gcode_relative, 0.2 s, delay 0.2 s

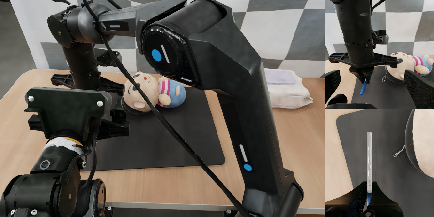R 268 196 65, 10 4 -99, -13 -99 -5, 7. L 177 160 153, 98 3 -21, 1 -100 -6, 100. Camera -156 11 467, 72 2 -69, 4 -100 1

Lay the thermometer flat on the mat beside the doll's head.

T1 G91 G1 X-0.1 Y0.7 Z-10.7 A-1.1 B0.8 C0.1 S0.0
